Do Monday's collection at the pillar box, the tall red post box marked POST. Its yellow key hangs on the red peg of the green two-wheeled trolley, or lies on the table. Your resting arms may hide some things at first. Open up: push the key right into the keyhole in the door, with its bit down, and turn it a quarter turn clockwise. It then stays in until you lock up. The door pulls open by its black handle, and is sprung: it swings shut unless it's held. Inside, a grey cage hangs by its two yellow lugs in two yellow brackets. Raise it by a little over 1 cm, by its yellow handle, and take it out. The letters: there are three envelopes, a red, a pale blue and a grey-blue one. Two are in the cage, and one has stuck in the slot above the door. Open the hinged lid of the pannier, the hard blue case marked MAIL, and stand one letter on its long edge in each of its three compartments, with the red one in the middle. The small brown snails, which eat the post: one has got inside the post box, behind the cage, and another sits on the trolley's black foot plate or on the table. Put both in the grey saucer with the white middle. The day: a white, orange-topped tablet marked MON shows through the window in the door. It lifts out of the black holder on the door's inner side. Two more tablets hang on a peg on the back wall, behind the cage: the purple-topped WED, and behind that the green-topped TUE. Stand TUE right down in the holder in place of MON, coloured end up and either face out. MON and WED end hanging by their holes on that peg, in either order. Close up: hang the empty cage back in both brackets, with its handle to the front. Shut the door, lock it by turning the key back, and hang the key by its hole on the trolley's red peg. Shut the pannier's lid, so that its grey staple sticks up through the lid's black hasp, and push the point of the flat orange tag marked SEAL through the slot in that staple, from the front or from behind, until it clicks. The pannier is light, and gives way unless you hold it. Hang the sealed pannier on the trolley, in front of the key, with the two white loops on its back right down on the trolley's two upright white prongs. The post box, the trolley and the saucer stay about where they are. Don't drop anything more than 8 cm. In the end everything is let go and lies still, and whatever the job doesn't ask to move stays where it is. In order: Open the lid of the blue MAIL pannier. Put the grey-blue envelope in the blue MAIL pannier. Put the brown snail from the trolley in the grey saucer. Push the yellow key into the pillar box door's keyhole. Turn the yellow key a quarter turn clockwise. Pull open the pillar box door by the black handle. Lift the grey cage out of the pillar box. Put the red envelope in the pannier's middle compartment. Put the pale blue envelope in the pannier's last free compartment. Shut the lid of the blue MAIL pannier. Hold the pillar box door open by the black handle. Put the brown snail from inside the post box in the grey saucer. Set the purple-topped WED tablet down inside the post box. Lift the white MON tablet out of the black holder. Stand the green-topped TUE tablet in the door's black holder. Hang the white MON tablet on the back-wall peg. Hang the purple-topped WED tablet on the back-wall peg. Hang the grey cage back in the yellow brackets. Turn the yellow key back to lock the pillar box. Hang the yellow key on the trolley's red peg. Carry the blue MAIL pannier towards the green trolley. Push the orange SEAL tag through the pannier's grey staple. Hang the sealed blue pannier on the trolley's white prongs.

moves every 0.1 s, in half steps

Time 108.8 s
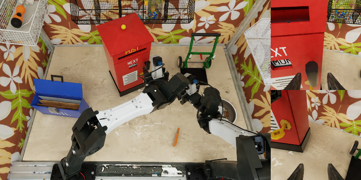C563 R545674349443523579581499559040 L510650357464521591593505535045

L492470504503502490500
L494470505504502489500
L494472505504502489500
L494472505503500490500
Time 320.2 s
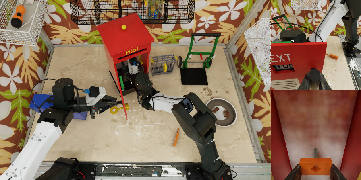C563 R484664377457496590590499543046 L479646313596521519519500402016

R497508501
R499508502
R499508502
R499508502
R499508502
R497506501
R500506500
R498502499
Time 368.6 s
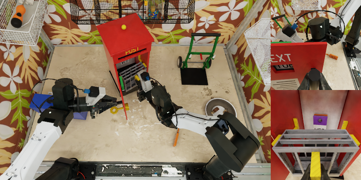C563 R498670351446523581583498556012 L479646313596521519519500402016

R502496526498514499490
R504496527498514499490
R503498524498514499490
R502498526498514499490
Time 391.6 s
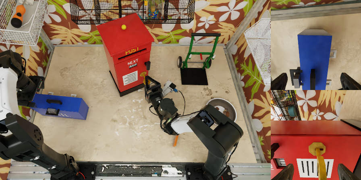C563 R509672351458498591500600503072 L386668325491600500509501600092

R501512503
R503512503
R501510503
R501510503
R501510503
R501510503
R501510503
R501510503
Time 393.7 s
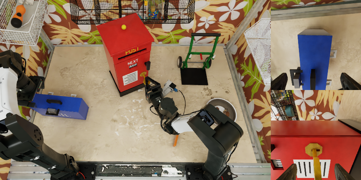C563 R509674352457500590501600501060 L386668325491600500509501600092

R500500500500500500492
R500500500500500500492
R500500500500500500492
R500500500500500500492
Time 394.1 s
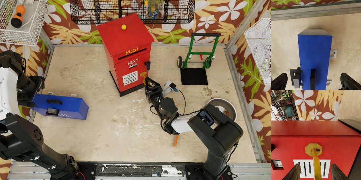C563 R509674352457500590501600501049 L386668325491600500509501600092

R501500498500500500492
R500500500500500500492
R500500500500500500492
R500500500500500500492
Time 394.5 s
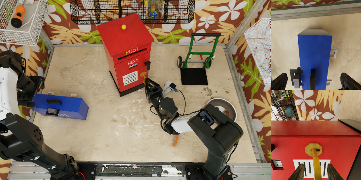C563 R509674352457500590501600501037 L386668325491600500509501600092

R500500500500500500492
R500500500500500500492
R500500500500500500492
R500500500500500500492
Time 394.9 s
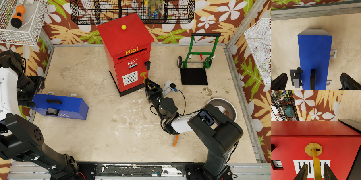C563 R509674352457500590501600501025 L386668325491600500509501600092

R500500500500500500492
R501500498500500500492
R500500500500500500492
R500500500500500500492
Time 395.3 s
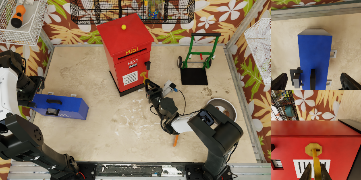C563 R509674352457500590501600501013 L386668325491600500509501600092

R500500500500500500494
R500500500500500500495
R501500498500500500495
R501504498498500499495
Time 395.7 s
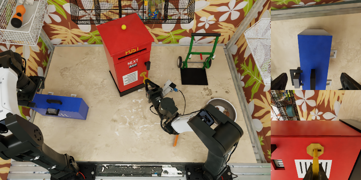C563 R509673352457499590501600502008 L386668325491600500509501600092

R501504498498500499495
R501504498498500499495
R501504498499500497506
R501506498
R501504498
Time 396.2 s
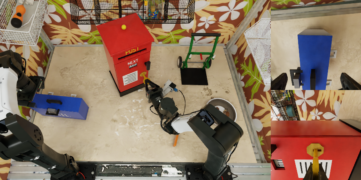C563 R509673352457499590501600502008 L386668325491600500509501600092

R501504498
R501504498512502470500
R501504498527502441500
R501504498537504415500
R501504498544504403500
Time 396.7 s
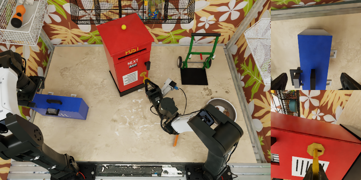C563 R509673352457498590523596513008 L386668325491600500509501600092

R501504498548504396500
R501504498549504392500
R501502498550504390500
R501502498550504390500
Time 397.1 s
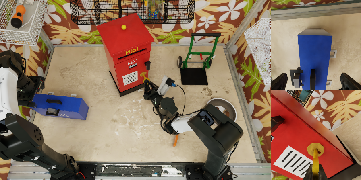C563 R509673352457499590565569532008 L386668325491600500509501600092

R501500498550504390500
R501500498550504390500
R501500498550504390500
R501500498550504390500
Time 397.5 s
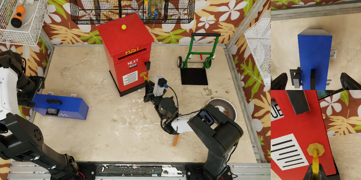C563 R509673352457499590588521542008 L386668325491600500509501600092

R501498498536502419500
R499498497523502448500
R499498497511500472500
R499498497505500483500
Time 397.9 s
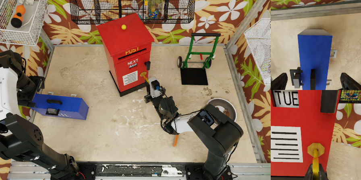C563 R509674352457500590590494543008 L386668325491600500509501600092

R499498497504500489500
R499498497502500492500
hold
hold
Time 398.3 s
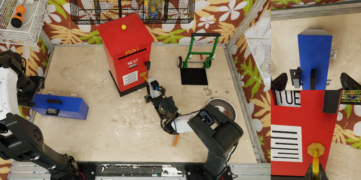C563 R509674352457500590590491543008 L386668325491600500509501600092

R499498497501500496533
R499498497501500496533
R501494498501500498520
R501490498
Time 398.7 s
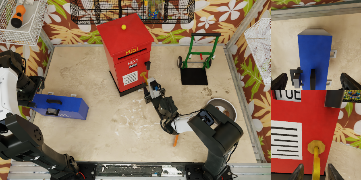C563 R509675352457502590590489543040 L386668325491600500509501600092

R501488498
R499484497
R499482497
R499482497505500504500
R511482472503500509500
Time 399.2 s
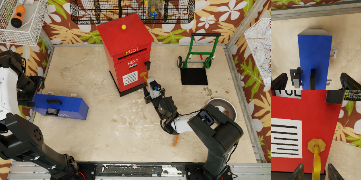C563 R509676352457503590590489543040 L386668325491600500509501600092

R521480446500500515500
R529478434505496512500
R525458435511492512500
R520448462529484495500
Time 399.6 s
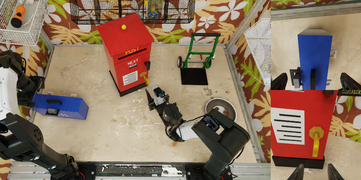C563 R514678343455506589589489545040 L386668325491600500509501600092

R519450481541476477500
R513450494552468462500
R512454495559466454500
R504462489561460448531
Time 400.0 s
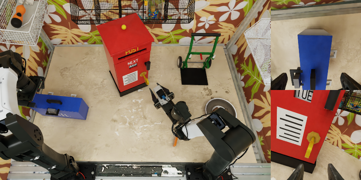C563 R518674345445499584579465551047 L386668325491600500509501600092

R499470485561458446531
R497482482562456444517
R495486482562456444500
R493488483563456447500
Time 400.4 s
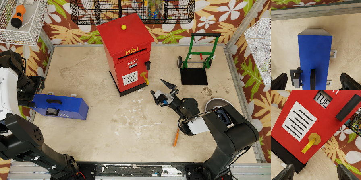C563 R521673345430496572555434550070 L386668325491600500509501600092

R495486484566454450500
R494494486568454450500
R494500486568454452500
R487504488569456455500
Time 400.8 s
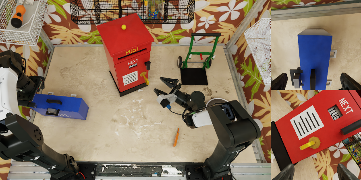C563 R522672346417495555528410534070 L386668325491600500509501600092

R486508491568456457500
R482514496564460464500
R482518503558466468500
R480520502547472477500
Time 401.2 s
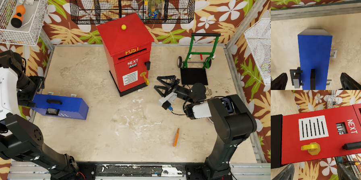C563 R520672348407496538508401507070 L386668325491600500509501600092

R482518503538478481500
R490512499525486489500
R495508496513492494500
R499508497506496495500
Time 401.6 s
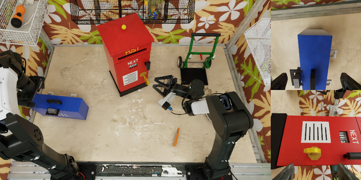C563 R518673348405497530502400495070 L386668325491600500509501600092

R500508500
R501506503
R501504503
R501504503
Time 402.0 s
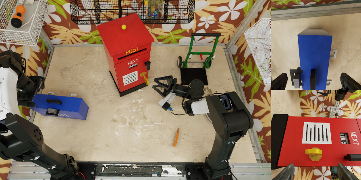C563 R518674348404497529501400494070 L386668325491600500509501600092

R501504503
R501504503
R501504503
R501504503
R501502503
R501502503
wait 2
R486502506
R470502507496500499500
R470502507
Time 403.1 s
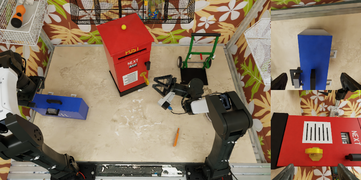C563 R517674349404498529501400494070 L386668325491600500509501600092

R467504506
R468504507494502498500
R470504509494502498500
R477504507
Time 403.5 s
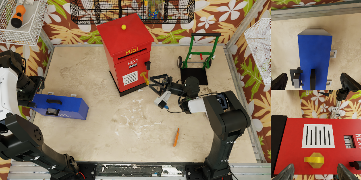C563 R513674350404499528500400496070 L386668325491600500509501600092

R479504508
R479504506
R475504507496504499500
R475502507
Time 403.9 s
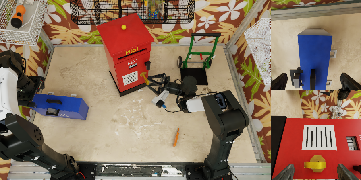C563 R510674351404500528499400497070 L386668325491600500509501600092

R477502507
R484502505
R489502503
R491502501
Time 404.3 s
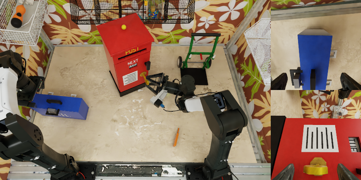C563 R509675351404500529499400498070 L386668325491600500509501600092

R491500501
R492500499
R492500499
R492500499
R492500499
R492500499
R492500499
R496498501
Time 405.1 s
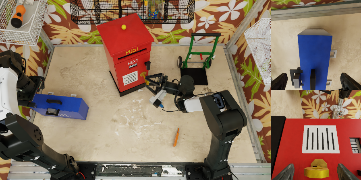C563 R508675351404501529499400498070 L386668325491600500509501600092

hold
hold
hold
R500494500498500499495
R500492500498500499495
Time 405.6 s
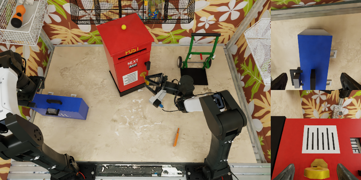C563 R508675351404501530499400499067 L386668325491600500509501600092

R500492500500500500492
R500488500502500501492
R500488500502500501492
R500488500502500501492
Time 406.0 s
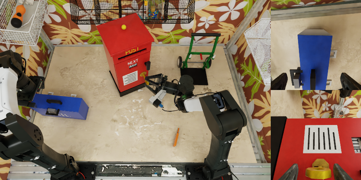C563 R508676352404502530498400500056 L386668325491600500509501600092

R501488498502500501492
R501486498504500501492
R501486498504500501492
R501486498504498501492
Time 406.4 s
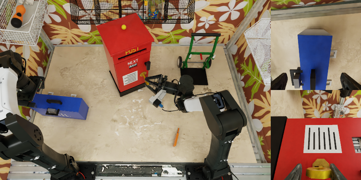C563 R508676352405502530498400500044 L386668325491600500509501600092

R501486498504498501492
R499488497502498501492
R501490496502500501492
R501494496500500500492
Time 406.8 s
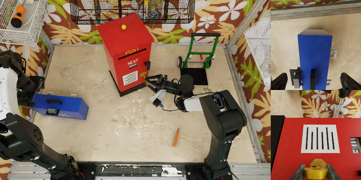C563 R507675352404501530499400499035 L386668325491600500509501600092

R502496494500500500492
R502496494500500500495
R502496494500500500495
R502496494500500500506
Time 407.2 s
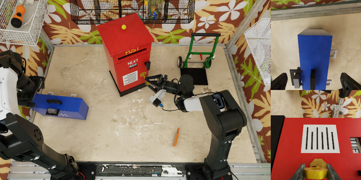C563 R508675352404501530499400499034 L386668325491600500509501600092

R502496494
R502496494
R502496494
R504496489
R507496485
R507494485
R509494486
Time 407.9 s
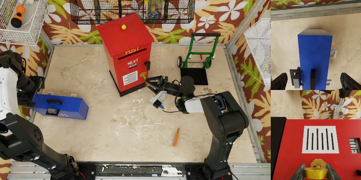C563 R508675350405501530498400499035 L386668325491600500509501600092

R509494484
R511492485
R511492485
R511490485
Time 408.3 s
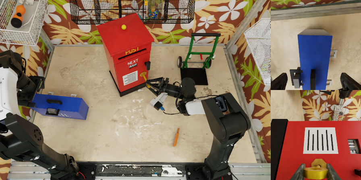C563 R509675348405502531498400500035 L386668325491600500509501600092

R509490484
R511486485
R511482485505496504500
R512480487505496504500
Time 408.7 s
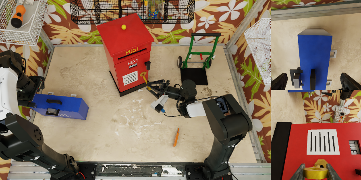C563 R510676345405503530497400502035 L386668325491600500509501600092

R509478492507496504500
R508478496507498504500
R507478498507498504500
R507480498505498504500
